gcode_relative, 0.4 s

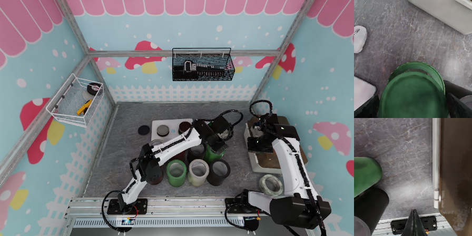R 218 -334 203, 21 -3 -98, -14 -99 0, 0. L 268 -168 186, 26 -45 -86, -87 -50 0, 87. Camera -115 47 878, 63 0 -78, -1 -100 0

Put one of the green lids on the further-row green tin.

T2 G91 G1 X3.4 Y-6.6 Z-3.1 A0.0 B0.0 C0.0 S85.9
